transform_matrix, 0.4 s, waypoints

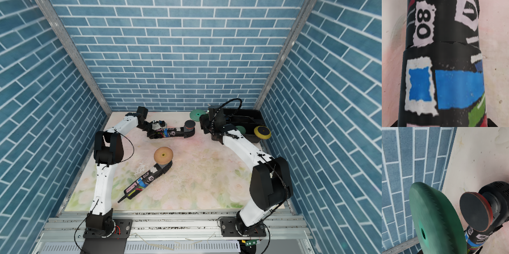R 480 -129 219, 78 33 -54, -49 -21 -84, 15. L 528 134 34, 16 -63 -76, -99 -7 -15, 62. Camera -55 -56 798, 64 -2 -77, -1 -100 1
right matrix: 0.392 -0.494 0.776 0.480 -0.920 -0.212 0.330 -0.129 0.001 -0.843 -0.538 0.219; gripper: 0.015
left matrix: -0.043 -0.987 0.157 0.528 -0.777 -0.066 -0.626 0.134 0.628 -0.149 -0.764 0.034; gripper: 0.062

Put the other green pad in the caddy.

right matrix: 0.472 -0.385 0.793 0.476 -0.866 -0.371 0.335 -0.130 0.165 -0.845 -0.508 0.234; gripper: 0.000
left matrix: -0.030 -0.986 0.166 0.528 -0.780 -0.081 -0.621 0.134 0.625 -0.148 -0.766 0.034; gripper: 0.084
